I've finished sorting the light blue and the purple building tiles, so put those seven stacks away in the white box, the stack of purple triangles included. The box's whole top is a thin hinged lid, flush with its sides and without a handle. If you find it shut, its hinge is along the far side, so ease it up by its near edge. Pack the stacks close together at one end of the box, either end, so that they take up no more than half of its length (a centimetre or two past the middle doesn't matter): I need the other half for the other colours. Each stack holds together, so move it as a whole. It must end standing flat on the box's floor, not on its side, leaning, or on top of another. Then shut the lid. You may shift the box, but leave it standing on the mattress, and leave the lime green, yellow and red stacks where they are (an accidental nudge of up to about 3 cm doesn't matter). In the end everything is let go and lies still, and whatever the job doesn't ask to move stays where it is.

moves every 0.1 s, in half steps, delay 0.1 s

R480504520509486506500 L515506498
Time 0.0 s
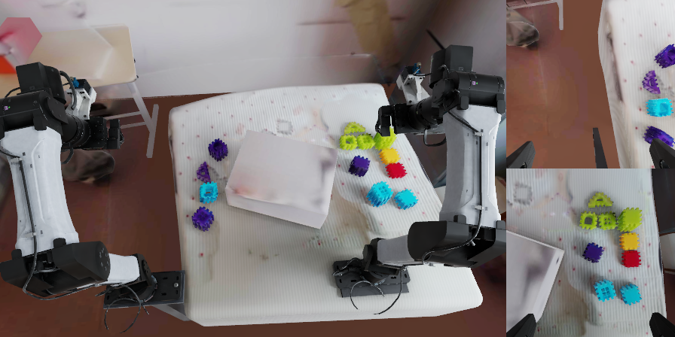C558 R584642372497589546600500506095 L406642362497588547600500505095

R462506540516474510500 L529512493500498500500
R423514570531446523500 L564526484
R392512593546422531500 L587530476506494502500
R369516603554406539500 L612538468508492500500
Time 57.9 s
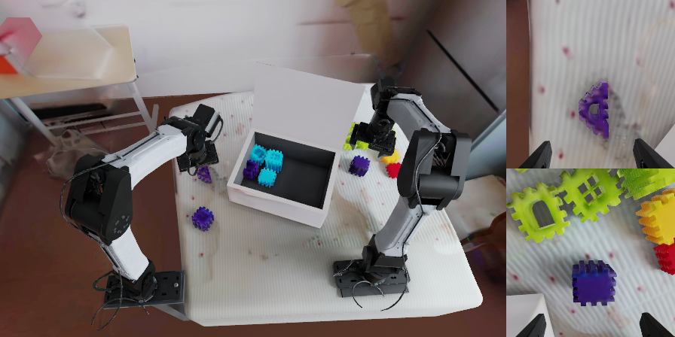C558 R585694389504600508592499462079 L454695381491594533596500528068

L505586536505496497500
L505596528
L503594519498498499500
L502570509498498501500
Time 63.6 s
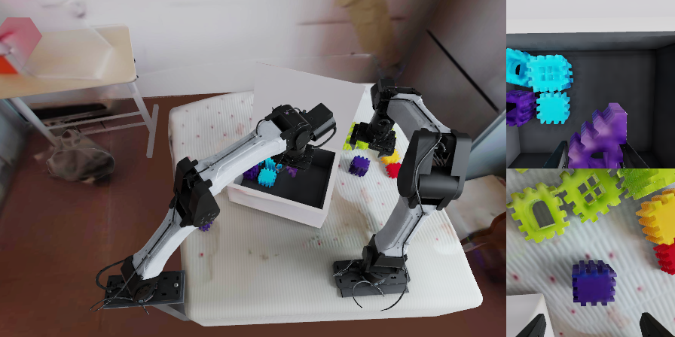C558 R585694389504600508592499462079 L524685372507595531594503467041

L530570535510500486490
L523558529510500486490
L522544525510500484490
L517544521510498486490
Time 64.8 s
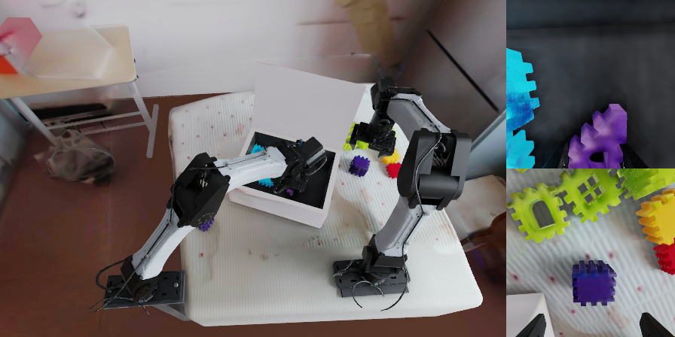C558 R585694389504600508592499462079 L525713374512594531593500464041

L451496526501492502490
L462496519501494502490
L470496513501494502490
L472496511501496502490
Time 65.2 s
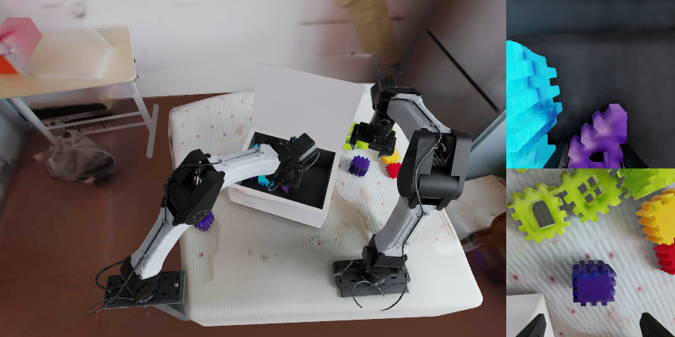C558 R585694389504600508592499462079 L522713375512594531593500465041

L472496511501494504490
L472496511501494504490
L475496510501494504490
L479496507
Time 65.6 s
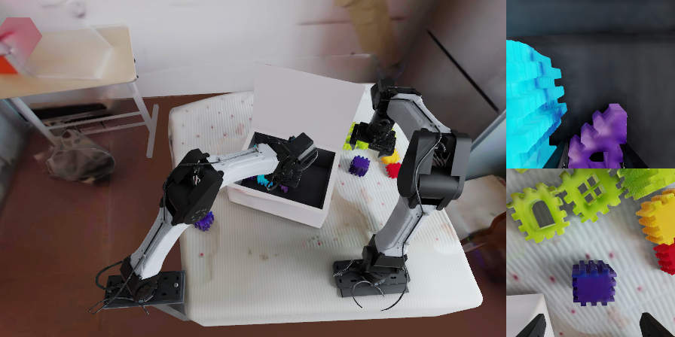C558 R585694389504600508592499462079 L520713376512594531594500465041

L486496505
L494496500
L498496499
L502494499
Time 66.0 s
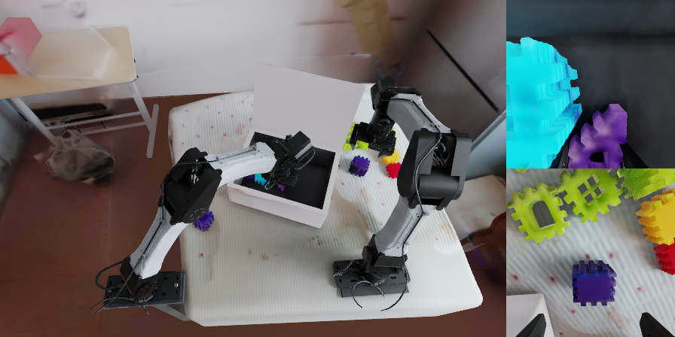C558 R585694389504600508592499462079 L518713377510594532594501467041

L502494499
L504494499
L504494499
L504494499
L504494499
L504494499
L504494499
R500516506502500499500 L504498501
R502532515504498499500 L504502501
R503558519 L502502501501500498514
R503582521504498499500 L501502498501500498507
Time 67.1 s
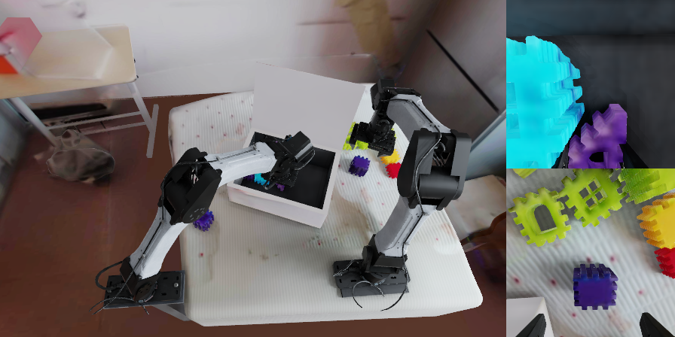C558 R585696391504599511592500462079 L518713377510594532594502467043

R503594513 L499502498
R502596507498498499500 L497508497
R500576500496498501500 L492498498498502501500
R500560494494498500500 L486488498
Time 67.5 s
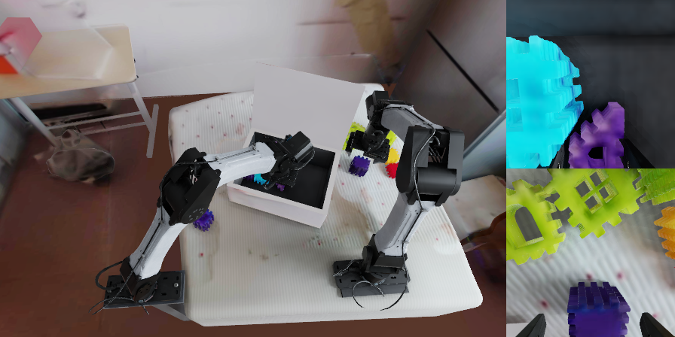C558 R585707391504599510592500462079 L518712377510594533594501467048

R500542494494498500485 L483468495495502503500
R500534492494498500485 L481450493495500505500
R500528492494498500492 L483428495495500505500
R500526492494498500500 L488410497495500505500
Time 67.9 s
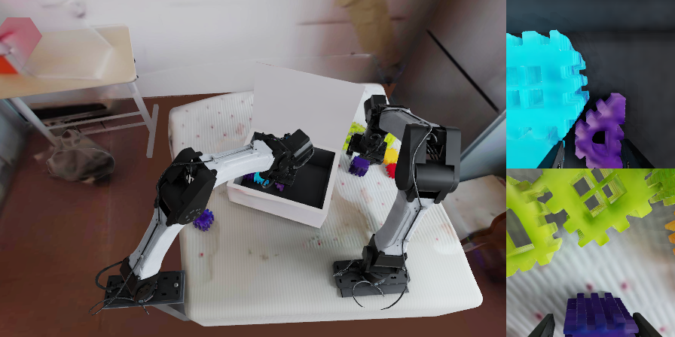C558 R585709391504599511592500462064 L516707375508595531594503467048

R501526490494498500475 L487386494495500505500
R501528490494498500475 L487372488495500505500
R499524489494498500486 L482384483496492501500
R499522489494498500490 L476406481497482497500
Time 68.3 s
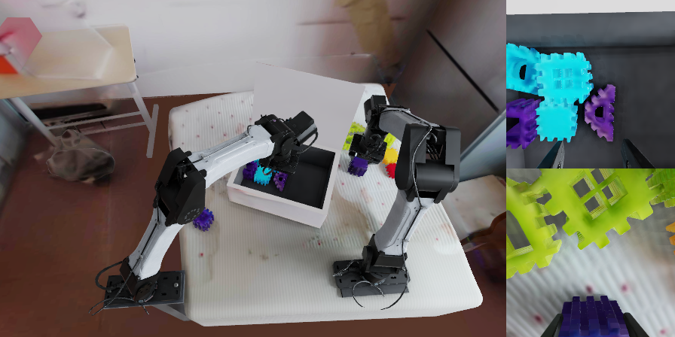C558 R585710391504599511593500462049 L516687376507595532595503468048

R499502481490498499490 L449446466492456492533
R499480475487498501490 L432468459492436485533
R495444464485498500490 L397484437486414484518
R495408457485500502490 L375492425484398483500
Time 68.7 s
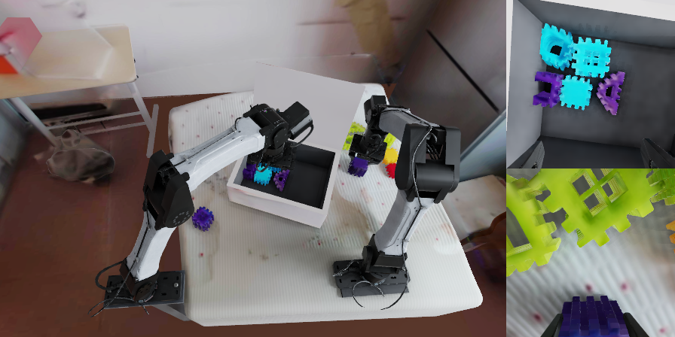C558 R585709389504600507593499463049 L504680369502596529600501492080

R488388445494500500490 L363498417481390485500
R482378429504502499490 L361500415481390487500
R469380384502502499490 L364504412478392488500
R460390348 L368506406475396487500
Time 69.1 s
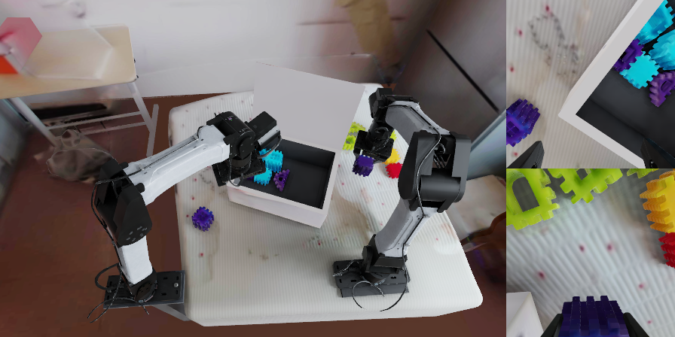C558 R584694381504600507593499462049 L480678356493597521590497544080

R447404326492504500490 L388518418476412487500
R445412321490506499490 L407528429479428486500
R438416340494510500490 L442558453485450486500
R435422358496514499490 L468584473491464487500
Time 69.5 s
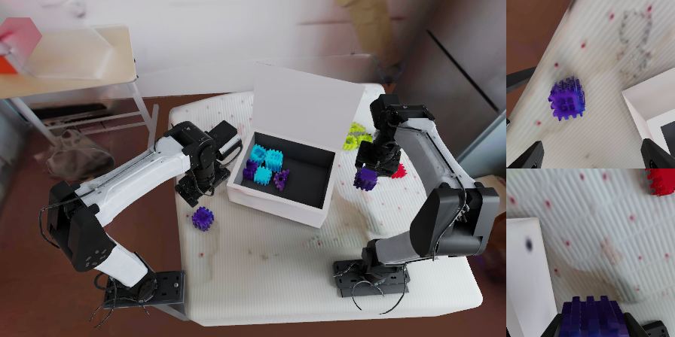C558 R574679358503600509594500465049 L460680344490599511565498576080

R426428412504516501490 L488588482492480492500
R421430462512518503490 L495578486491490494500
R397432514519520505490 L505546495494494492500
R374438545521520508490 L512524501496496493500
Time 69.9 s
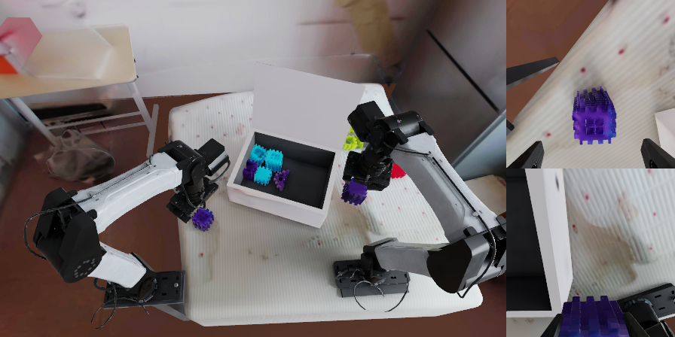C558 R559669349500599512594504466049 L454693340488599506559502581080

R353458554515516506490 L517508505498498491500
R345472560511514505490 L516506500496498493500
R344488557507510504490 L513506497495500495500
R344496557504508501490 L511506497493500494500
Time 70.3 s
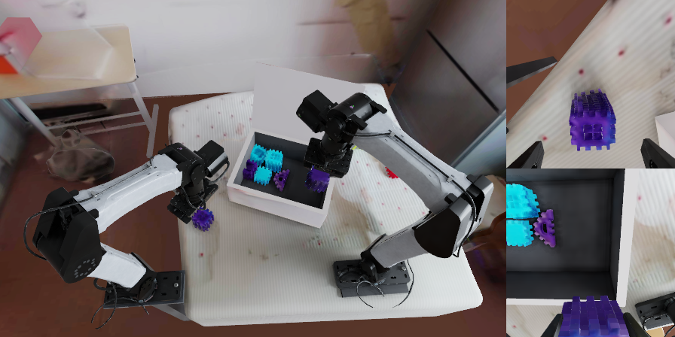C558 R532667357499599513594505467049 L455693341489599507558500581080

R358516551499506496490 L511506497495500495500
R370532544496504491490 L509506498
R407534529496502491490 L504506499
R437526520496500491490 L502504501
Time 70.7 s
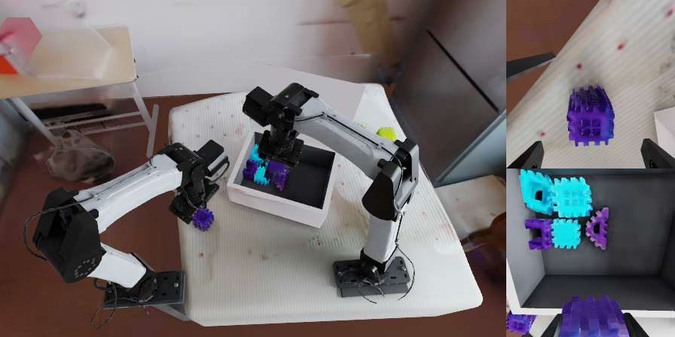C558 R508674366501600509595502468049 L457693341492600506558500581080

R473504507500502494490 L500504500
R492486500
R502482492
R505480491
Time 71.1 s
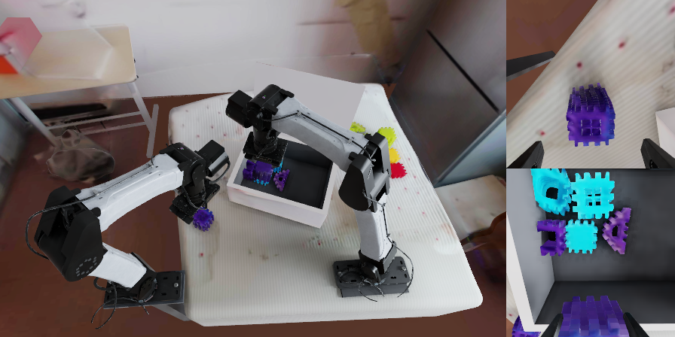C558 R505677368503600507595499468049 L457694341492600505558501581080

R502480492
R502480492
R502482494
R505488497
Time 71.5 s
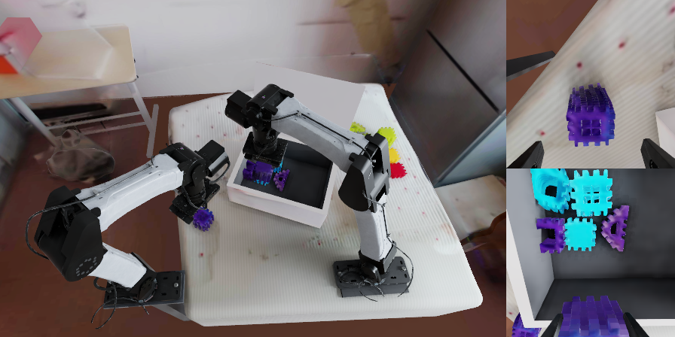C558 R504676367504600508595499468049 L457694341492600505558501581080

R506492502
R504494501
R502494501
R500494500
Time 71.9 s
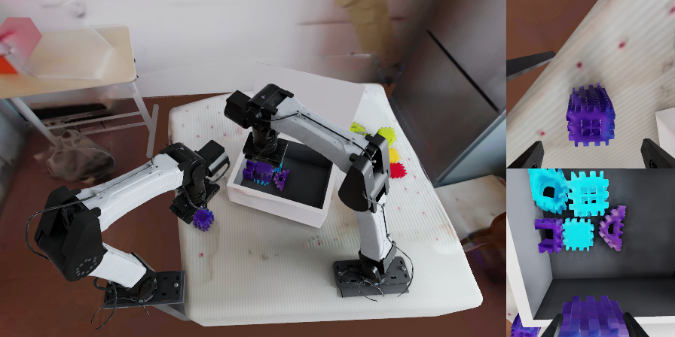C558 R505676367505600508595498467049 L457694341492600505558501581080

R500494500
R500494500
R500494500
R500494500
R500494500
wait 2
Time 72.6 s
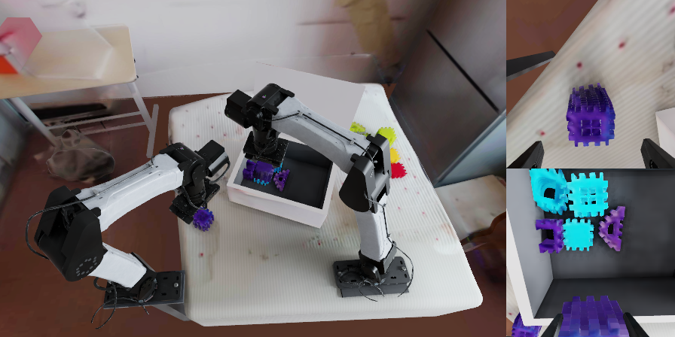C558 R505675367504600509595499467049 L457694341492600505558501581080

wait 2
R489516503503498503490
R478532506505498505490
R462566509506498508490
R449594511506498508490
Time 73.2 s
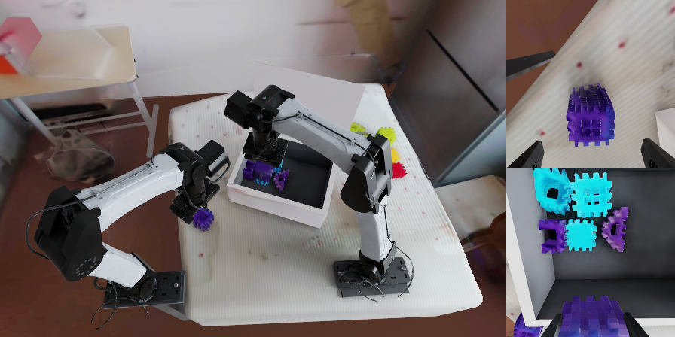C558 R503678367503599510595501468049 L457694341492600505558501581080

R454606508505498505490
R462602509503498505490
R473602509
R481604509
